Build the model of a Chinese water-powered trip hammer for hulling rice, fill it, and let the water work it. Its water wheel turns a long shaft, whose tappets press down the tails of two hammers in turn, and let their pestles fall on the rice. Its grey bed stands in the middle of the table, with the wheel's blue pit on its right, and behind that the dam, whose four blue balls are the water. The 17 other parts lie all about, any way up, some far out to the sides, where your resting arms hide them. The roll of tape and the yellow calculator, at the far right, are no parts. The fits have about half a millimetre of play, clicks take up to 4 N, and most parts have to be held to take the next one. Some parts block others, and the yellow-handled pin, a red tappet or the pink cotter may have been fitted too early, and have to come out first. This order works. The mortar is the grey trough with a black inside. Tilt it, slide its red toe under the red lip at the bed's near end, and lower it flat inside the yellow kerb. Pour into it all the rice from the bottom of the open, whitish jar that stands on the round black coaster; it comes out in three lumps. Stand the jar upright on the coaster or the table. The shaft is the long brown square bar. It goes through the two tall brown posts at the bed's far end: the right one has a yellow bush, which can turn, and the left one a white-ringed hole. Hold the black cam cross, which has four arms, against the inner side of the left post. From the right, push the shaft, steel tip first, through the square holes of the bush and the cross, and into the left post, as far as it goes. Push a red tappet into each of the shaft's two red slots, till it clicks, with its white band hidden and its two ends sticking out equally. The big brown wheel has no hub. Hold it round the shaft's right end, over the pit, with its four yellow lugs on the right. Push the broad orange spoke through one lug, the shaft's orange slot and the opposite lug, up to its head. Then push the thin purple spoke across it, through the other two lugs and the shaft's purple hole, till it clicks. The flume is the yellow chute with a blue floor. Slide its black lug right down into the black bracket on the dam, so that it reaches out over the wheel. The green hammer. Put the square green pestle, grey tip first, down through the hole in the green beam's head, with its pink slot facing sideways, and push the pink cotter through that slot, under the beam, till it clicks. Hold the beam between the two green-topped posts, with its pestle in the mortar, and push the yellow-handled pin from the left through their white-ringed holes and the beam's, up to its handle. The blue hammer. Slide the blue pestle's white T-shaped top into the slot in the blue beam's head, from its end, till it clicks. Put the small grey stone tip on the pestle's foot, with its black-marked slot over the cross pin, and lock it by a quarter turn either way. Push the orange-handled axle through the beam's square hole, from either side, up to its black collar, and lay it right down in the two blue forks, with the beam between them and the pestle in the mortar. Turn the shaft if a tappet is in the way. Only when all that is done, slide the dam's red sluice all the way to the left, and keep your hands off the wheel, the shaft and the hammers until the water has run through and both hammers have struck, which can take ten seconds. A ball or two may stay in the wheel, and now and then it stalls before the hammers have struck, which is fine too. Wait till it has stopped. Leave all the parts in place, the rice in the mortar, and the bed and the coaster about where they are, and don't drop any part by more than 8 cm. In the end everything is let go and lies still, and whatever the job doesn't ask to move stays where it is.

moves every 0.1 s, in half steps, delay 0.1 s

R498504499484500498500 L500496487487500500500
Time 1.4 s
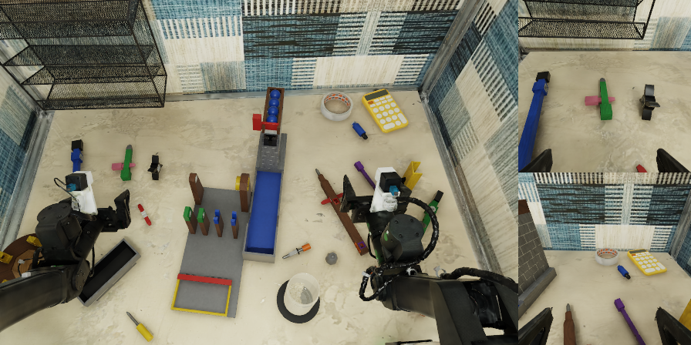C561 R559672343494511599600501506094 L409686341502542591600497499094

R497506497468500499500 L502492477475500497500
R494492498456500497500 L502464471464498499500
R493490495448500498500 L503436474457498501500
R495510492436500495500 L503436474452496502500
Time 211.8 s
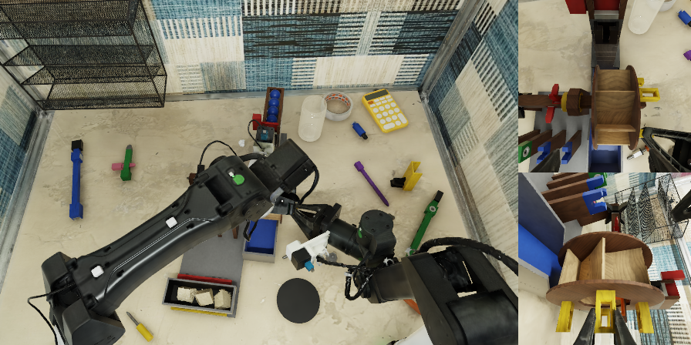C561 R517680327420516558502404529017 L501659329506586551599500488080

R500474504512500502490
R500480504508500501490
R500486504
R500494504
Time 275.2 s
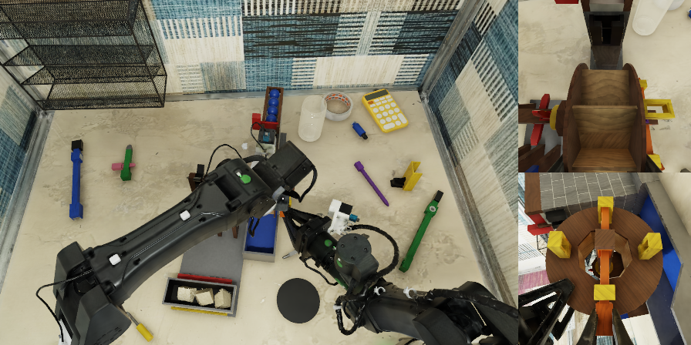C561 R513675324438517576497597476013 L501668334505585553599501489059

L500502494
L500502494
L500502496
L500502496
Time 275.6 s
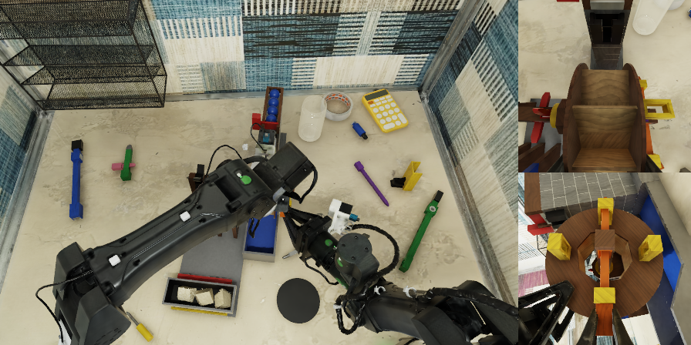C561 R513675324437517576497597476013 L501668334505585553599501490059

L500502496
L500502496
L500502496
L501502496
L501502496
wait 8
R498498499 L500502500
R496498500 L501502503501500498490
R496498500
hold
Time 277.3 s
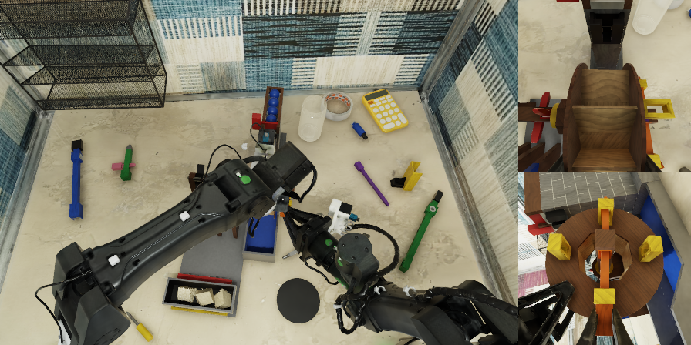C561 R513675324437517576497597476013 L501668334505585553599501489059

R496498500
R497498501
R496498500
R496498500
R496498500
R496498500
R497498501500502500523
R497496501500502500523
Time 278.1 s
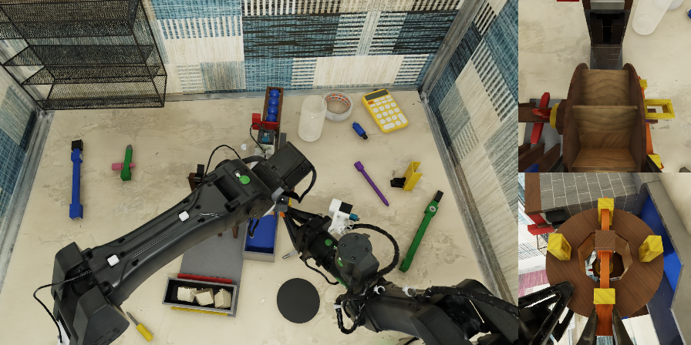C561 R513676325437517576497597477015 L501668334505585553599501489059

R496498499499502502518
R489496494 L500504506
R486496491499494504500 L499506508504494501490
R488496491499494504500 L499506508504494501490
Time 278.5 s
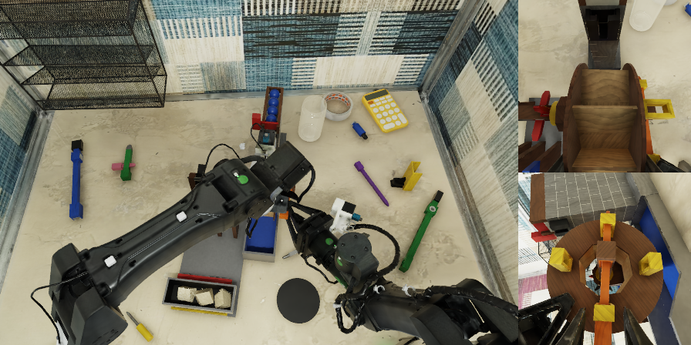C561 R515676326441517579498597477035 L501667333507586551599500486059

R488496491499494504500 L499506508504494501490
R492496493499494504500 L499504508504494501490
R493496495499496504500 L499504508504494501490
R495496496 L499504508
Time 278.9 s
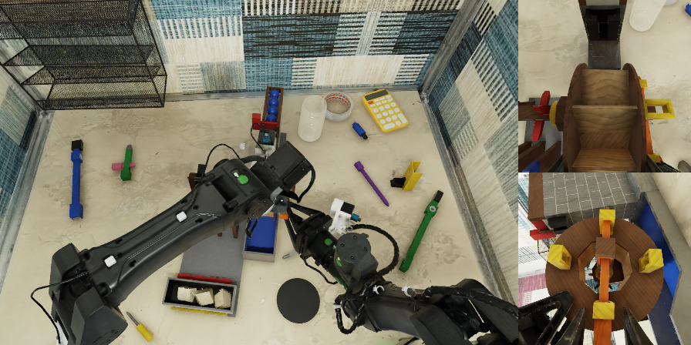C561 R514676325440517578498597477035 L501667333507586551599500487059

R497496497 L500504506
R498496499 L499504508
R500496500 L499504508
R500496500 L499504508
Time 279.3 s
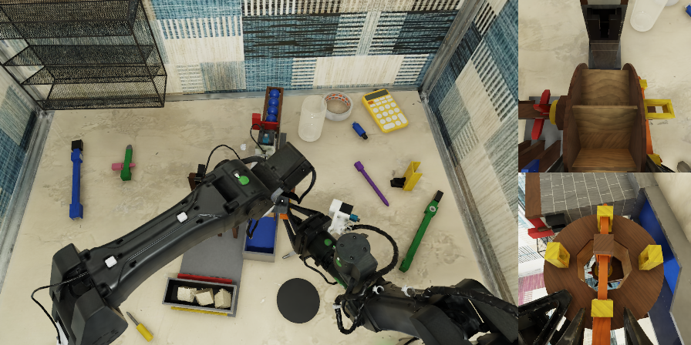C561 R513676325439517577497597476035 L501667332506586551599500488059

R502496501 L499504508
R502496501 L499504508
L500504506
L500504506
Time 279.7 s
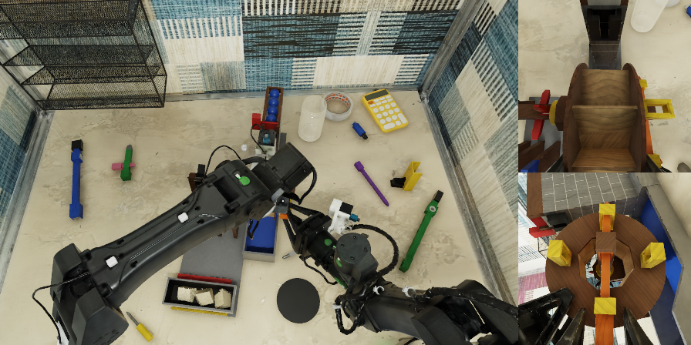C561 R513675325439517577497597477035 L501667333506585552599500488059

L498502506
L499502504
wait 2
R500498494500500500491 L499500504
R498496489502500501491
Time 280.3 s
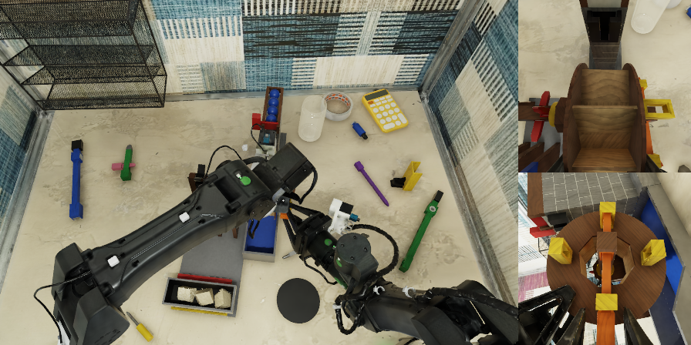C561 R513675325439517577497597477033 L501668333505585552599501489059

R500496487502500501494 L497498501
R500504489498500499473
R503506491498500499473
R502496494504502501488
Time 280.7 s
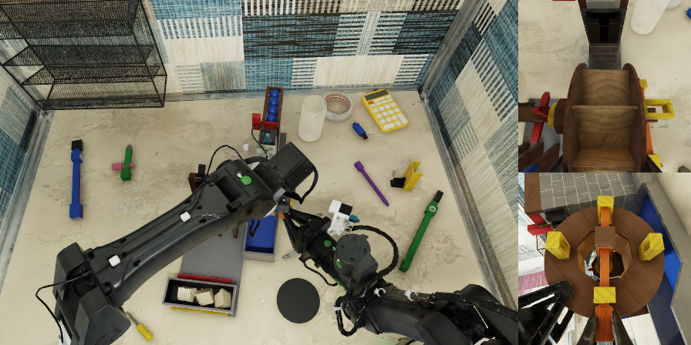C561 R513675324438518577497597476013 L502668333505585553599501489059

R502496494504502501488 L496498500
R502496494504502501488
R502496494
R503496497
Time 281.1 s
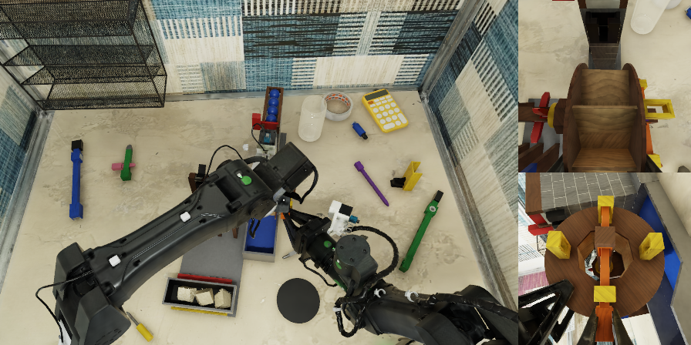C561 R513675324439517577497597476013 L502668333506585553599501489059

R503496499
R502496501
hold
hold
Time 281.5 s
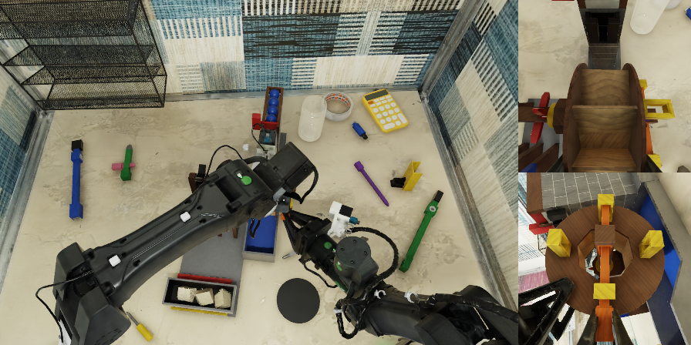C561 R513675323438517577497597476013 L502668333506585552599500488059

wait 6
R502498505
R502496507 L498500499
R501498509
R500498511 L498502499
R499500515
R500502517
R498500516
R499500515 L497502497
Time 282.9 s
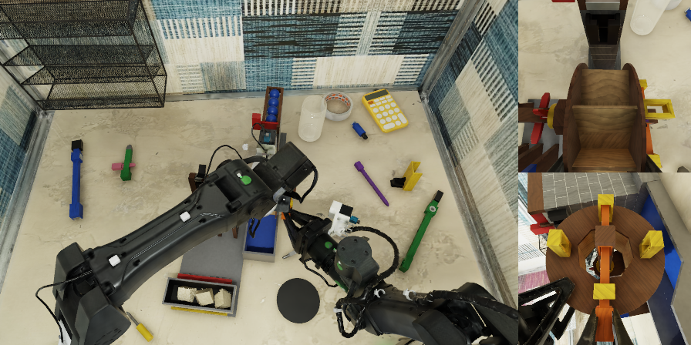C561 R513675324438516577496597477013 L502668334506585553599500489059

R500502513 L497502497
R500502513 L497502497
R500502513 L497502497
R500502513 L497502497
R498500512 L497502497
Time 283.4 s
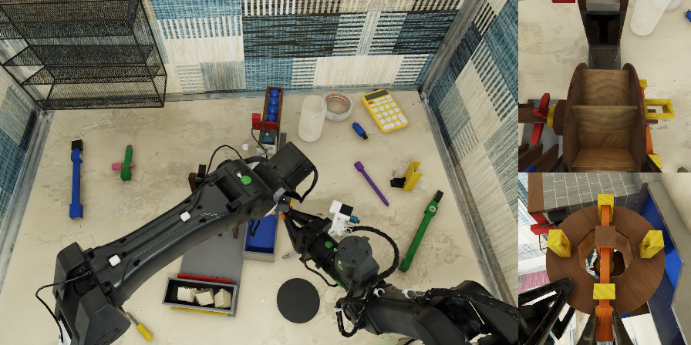C561 R513675324438516577496597477013 L502668334506585553599500489059

R498500510
R499500508 L497500497
R500498506 L497498497
R500498504 L497498497
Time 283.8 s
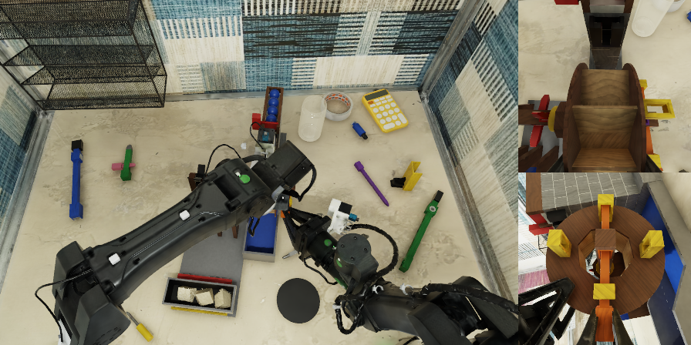C561 R513675325437516576497597477013 L501668335506585553599500490059

R500498504 L498498495
L500498496
L500498496
hold
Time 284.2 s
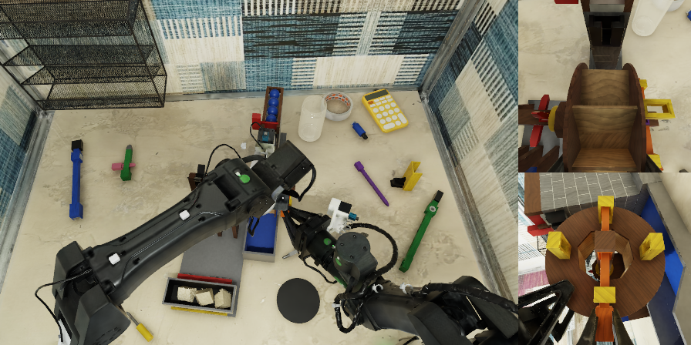C561 R513676325438516576497597477013 L501668335506585553599500489059

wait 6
L500498496
R501498503 L502498494
R502500505 L502498494
R502500507 L501498496
R502500505 L501498496
R502500505 L501498496
hold
hold
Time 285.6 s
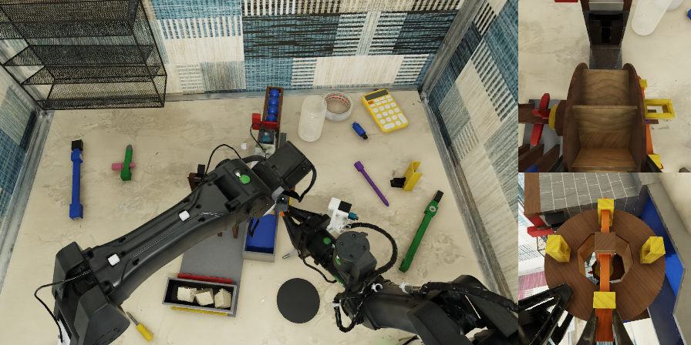C561 R513676326438517577497597477013 L501668334506585553599500489059

hold
hold
hold
hold
hold
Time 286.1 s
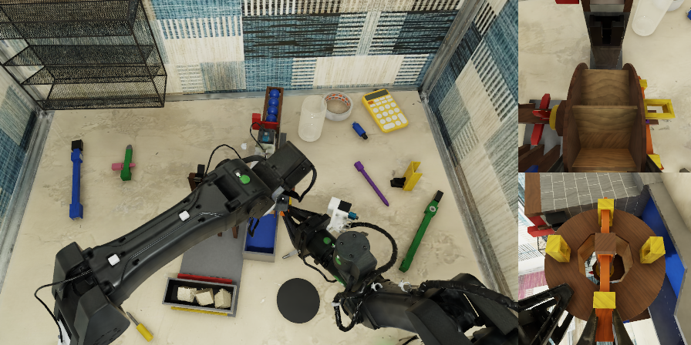C561 R513676326438516577497597477013 L501668334505585553599500489059

hold
R500500500 L499500502
R499500497 L496500505
L495500507
L495498509
L494498511
L493498512
L493498512
L493498512
L493498512
L493498512
L493498512
L493498512
L493498512
L493498512
L497500508
L502500505
L503502503
R499500497500500500522 L503502503
R499500497500500500522 L503502503
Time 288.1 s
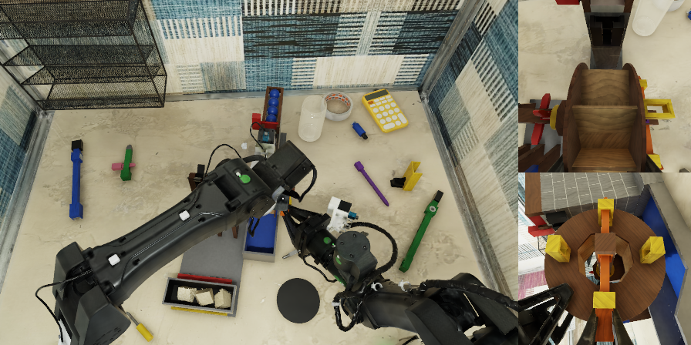C561 R513675326438516577497597477015 L501667334505585553599501489059

R499500497500500500518 L503502503
R500518496492500497500 L504502506
R500518496492500497500 L504502506
R500518496492500497500 L505502504
R500518496492500497500 L505502504
R500518496492500497500 L504502506
R500518496492500497500 L504502506
R500518496492500497500 L505502504
R500516496492500497500 L505502504
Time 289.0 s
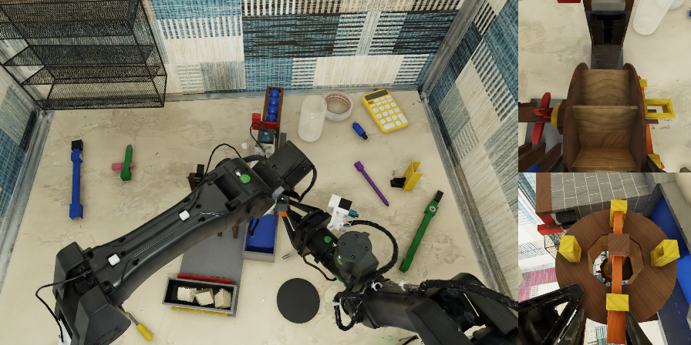C561 R512673326437512577495598480034 L501668334505585552599501489059

R500516496492500497500 L505500504
R500516496494500498500 L505500504
R500514496494500498500 L505500504
R500512496 L505500504
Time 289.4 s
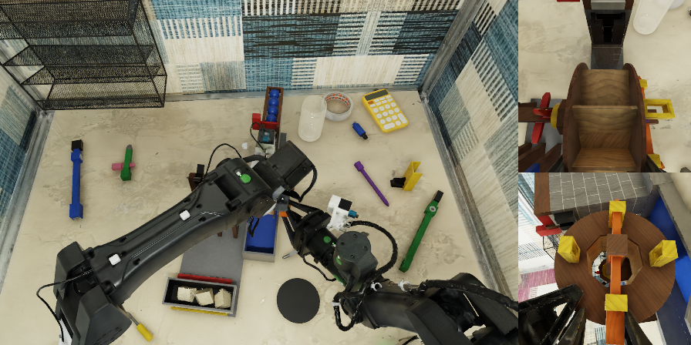C561 R512674326438513577496598480034 L501668334505585552599501489059

R500512496 L505500504
R500512496 L505500504
R500512496 L503500503
R500512496
R496500494 L503500503
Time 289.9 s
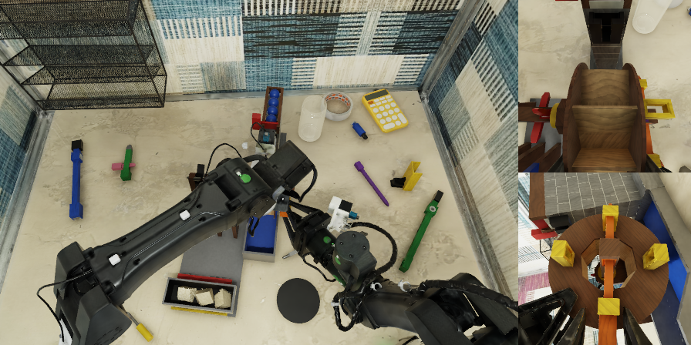C561 R513676326440517578497597477034 L501668334505585552599501489059

R492490493503494503500 L503500503
R492486493505494504500
R494486493505494504500 L503502503
R495486496505494504500 L503500503
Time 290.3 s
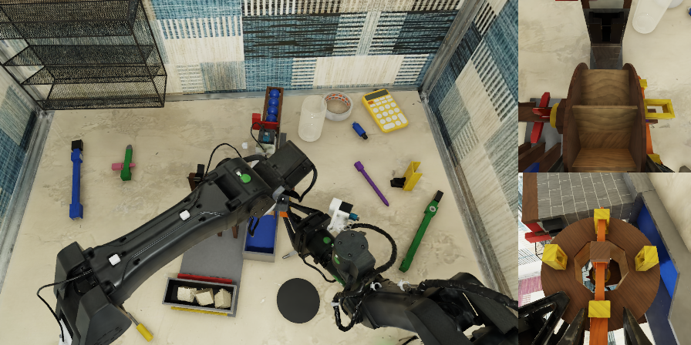C561 R513677326440518578498597475034 L501668334505585552599501489059

R495486496505496504500 L503502503
R497488497506498502500 L503502503
R500490500
R500494500
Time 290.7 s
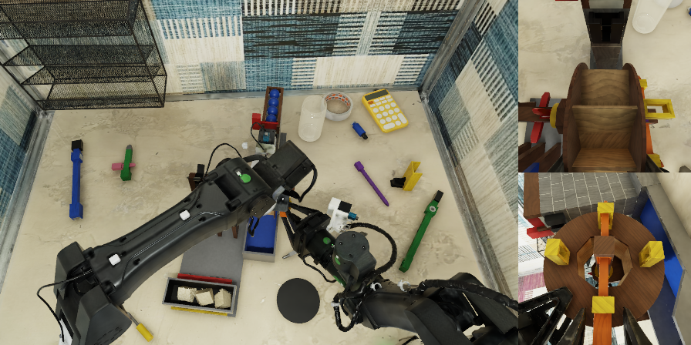C561 R513676326438517577497597477034 L501668334505585552599501489059

R500496500
hold
hold
hold
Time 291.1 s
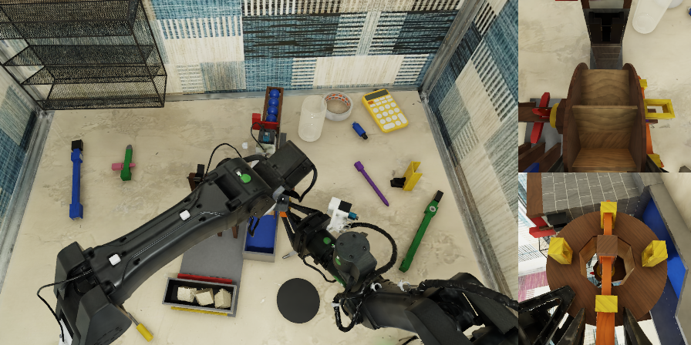C561 R513675326438516577496597477034 L501668334505585552599501489059

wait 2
R507500494
R513502488498500499500
R523502472496498499500
R531504462495498496500
R534502459495500496500 L500500506503500499490
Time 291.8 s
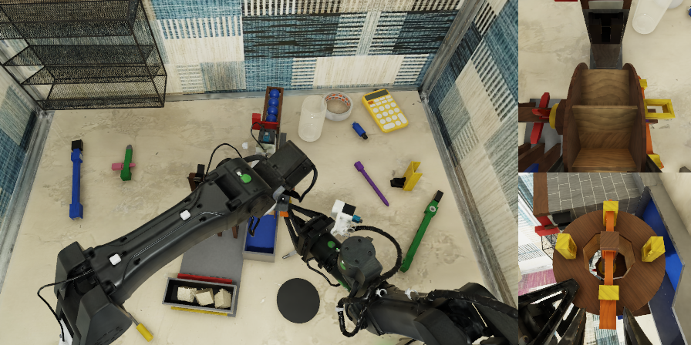C561 R515674323438514577496598479034 L501668334505585552599501489059

R531502462497500497500 L500498511
R520510475495500496500 L500500511
R510520489491500495500 L505496510510498495490
R501526496489498494500 L508494512518498492490
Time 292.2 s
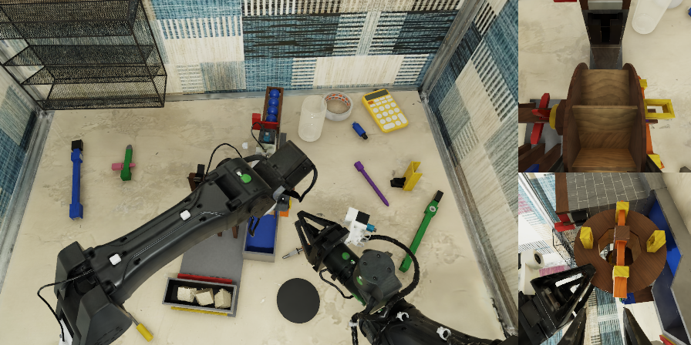C561 R520670318439511578494598482034 L501668334505585552599501489059

R501524498491500495500 L507496509522498491490
R502518501493500495500 L504492501522498493490
R502516501493500495500 L503490499522498493490
R502514501495500496500 L503490499522500493490
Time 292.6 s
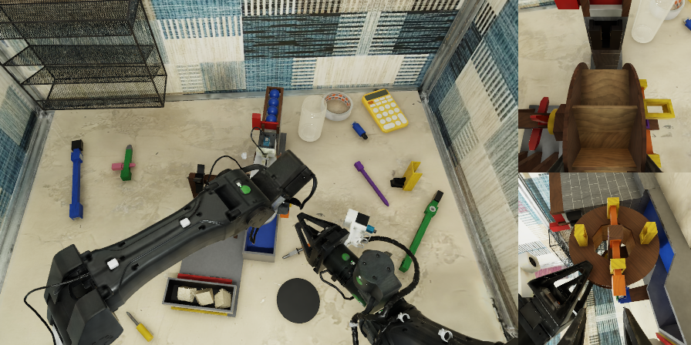C561 R520672317438513578495598479034 L501669335505580560599501490059

R500510500 L503490499522500493490
L503490499520500492490
L503490499520500492490
L501492498521500491490
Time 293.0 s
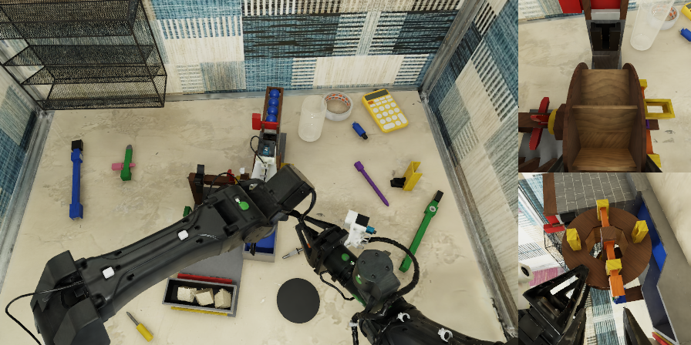C561 R520673317439516577497597478034 L501669334506574567599502490059

L501492498521500491490
L501490496520500492490
L501490496520500492490
R500496500 L501490496520500492490
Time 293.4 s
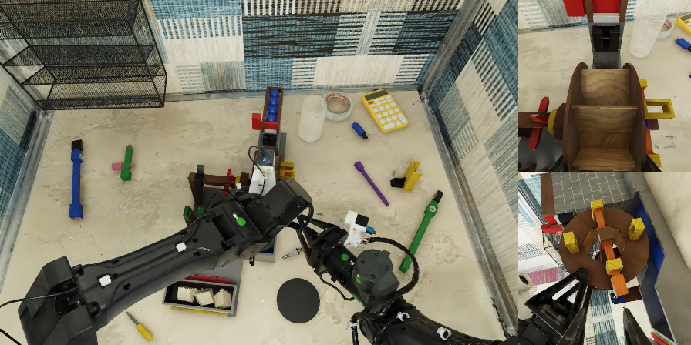C561 R520674317439516577497597477034 L501670333506567574599501490059

R500494500 L501490496520500492490
R500494500 L501490498520500492490
R500496500 L500492496515502493490
R500496500 L498496495510502495490
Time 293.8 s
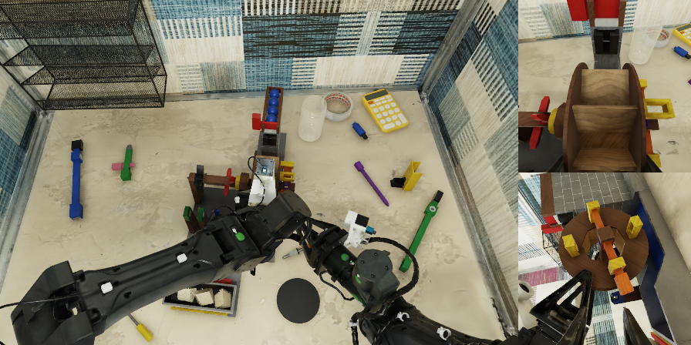C561 R520674317439516577497597477034 L501671332507560580600501491059

R500496500 L496500492508504496490
L496500492505504498490
L496500492
L496498494
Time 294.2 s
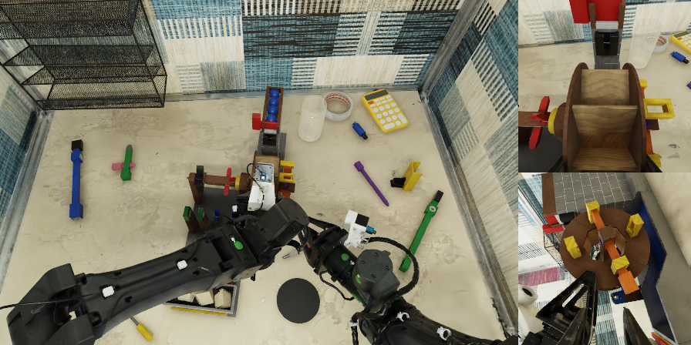C561 R520674317439516577497597478034 L501671331507556583600501491059

L496498494
L496498494
L496498494
L496498494
L496498494
L496498494
R507508509500490489500 L496498494
R516516519500482477500 L496496494
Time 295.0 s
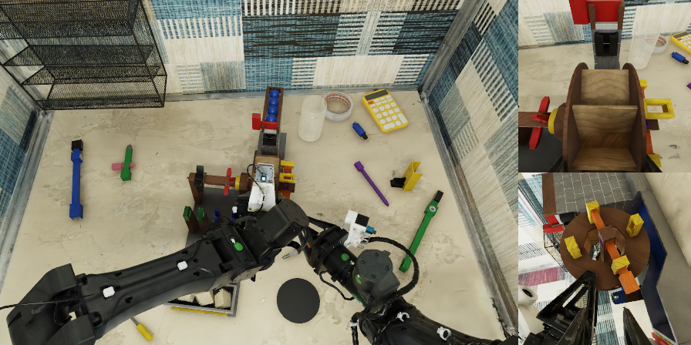C561 R520674317438516577497597478034 L501671331507555583600501491059

R525522531498474465500 L495496492
R521522535498466459500 L495496492
R520528533496460454500 L495496492
R520540527492458452500 L495496492
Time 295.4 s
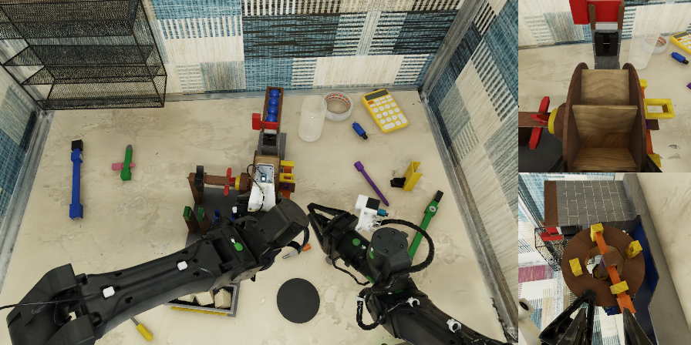C561 R527673325437523574513597481034 L501671331507555583600501491059

R521548523490458452500 L495496492
R524550522490458452500 L495496492
R527548520490460452500 L495496492
R529544519489460453500 L495496492
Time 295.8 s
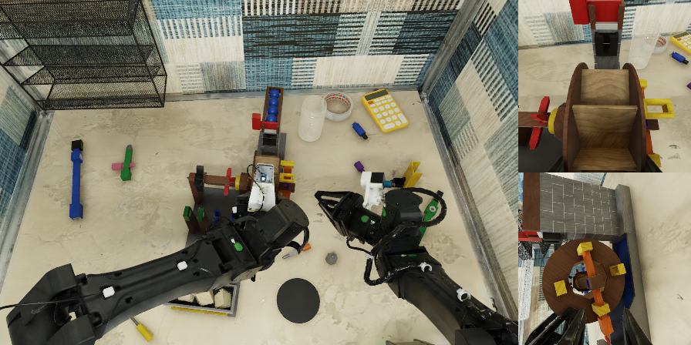C561 R533676333434538564538591486034 L501671331507555583600501491059

R532544518489462453500 L495496492
R534544519489462453500 L495496492
R534544517487462455500 L495496492
R537544516487464455500 L495496492
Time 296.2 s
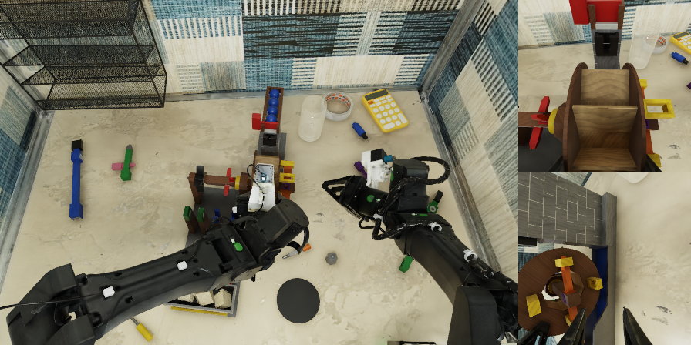C561 R539679341436554554561579494034 L501671331507555583600501491059

R539542516487466455500 L495496492
R543544516488468453500 L495496492
R545544517488468453500 L495496492
R549544518486468452500 L495496492
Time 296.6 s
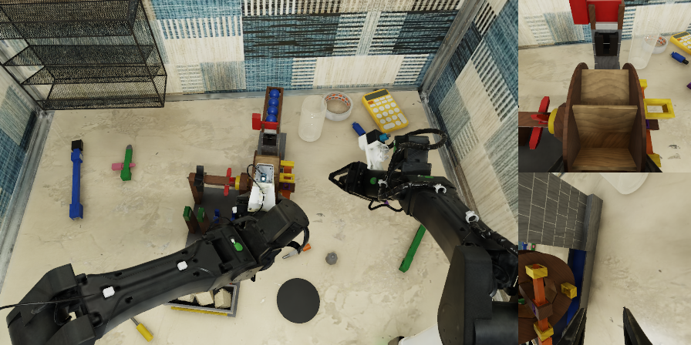C561 R544682348441567545577563506034 L501671331507555583600501491059

R549542518486468452500 L495496492
R549542516486470452500 L495496492
R548542514486470452500 L495496492
R548542515486470452500 L495496492
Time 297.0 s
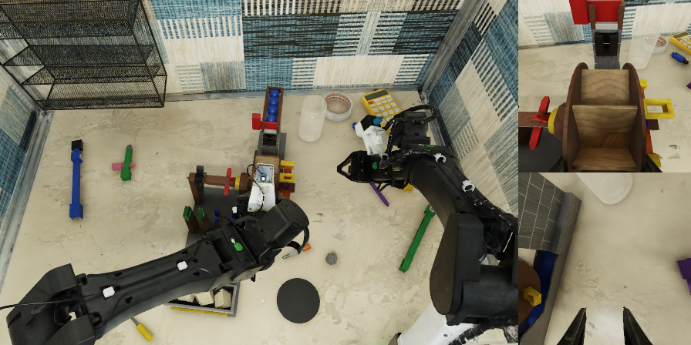C561 R551685356453580538588543519034 L501671331507555583600501491059

R549540518486470452500 L495496492
R548538515485470454500 L495496492
R535534502483478466500 L495496492
R531532497484480468500 L495496492
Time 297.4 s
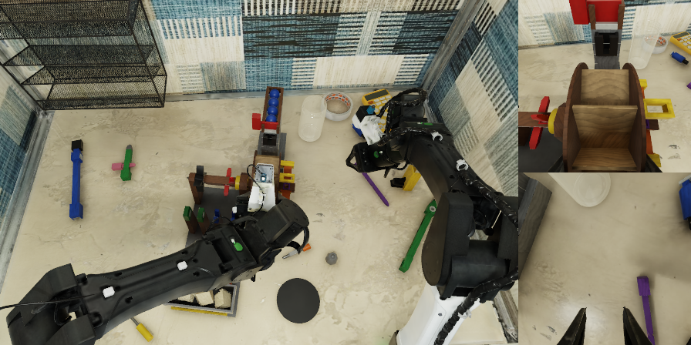C561 R558688363468588534592522532034 L501671331507555583600501491059

R528532493483484472500 L495496492
R527530497484484473500 L495496492
R522528498485486477500 L495496492
R512524490485490484500 L495496492
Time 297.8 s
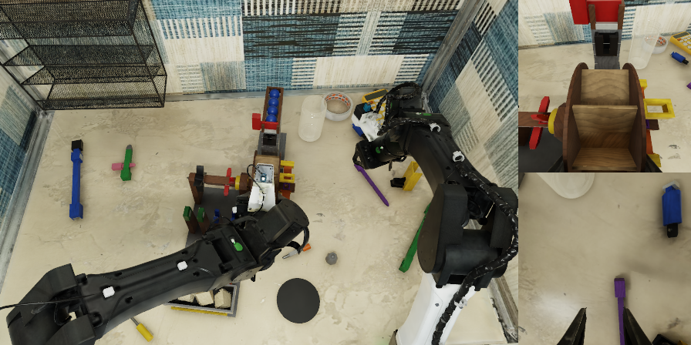C561 R563690366478592531592509539034 L501671331507555583600501491059

R508522490485492488500 L495496492
R505522493486494491500 L495496492
R505522498486494491500 L495496492
R505524498486494491500 L495496492
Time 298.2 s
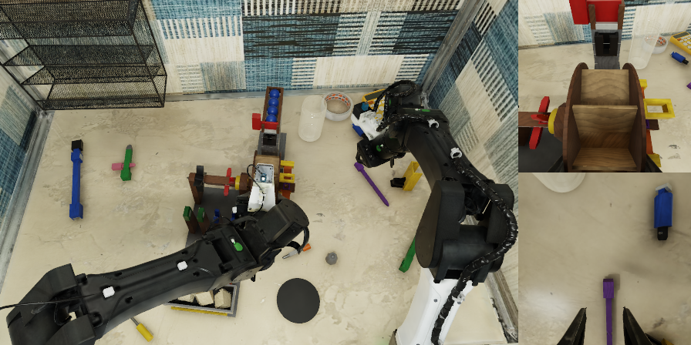C561 R565691367483594530590503542034 L501671331507555583600501491059

R503522497486494491500 L495496492
R501520492488496493500 L495496492
R497520486487496495500 L495496492
R495520483485498499500 L495496492
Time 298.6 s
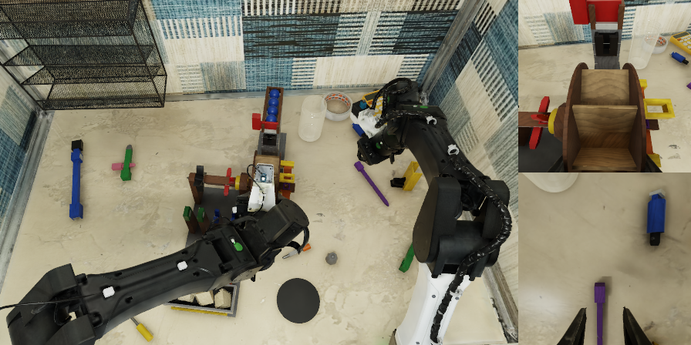C561 R566691369486594530589498545034 L501671331507555583600501491059

R495520483485500499500 L495496492
R494520483485500501500 L495496492
R494518483487500501500 L495496492
R495516485489500502500 L495496492
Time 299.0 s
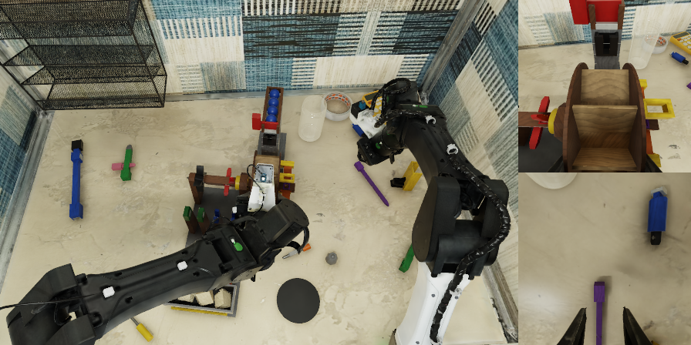C561 R566692369487595528589498546034 L501671331507555583600501491059

R496510488491500501500 L495496492
R498504493 L495496492
L495496492
L495496492
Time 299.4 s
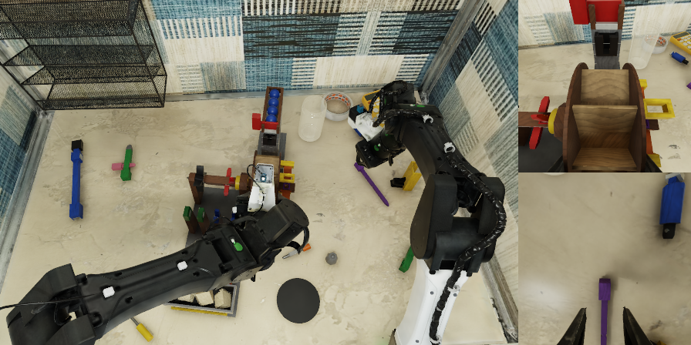C561 R566694367487596524589501546034 L501671331507555583600501491059

L495496492
R499516508504502500500 L495496492
R498528512 L495496492
R498540512504502500500 L493496491
R498546510504502500500 L493496491
R499544504500502500500 L493496491
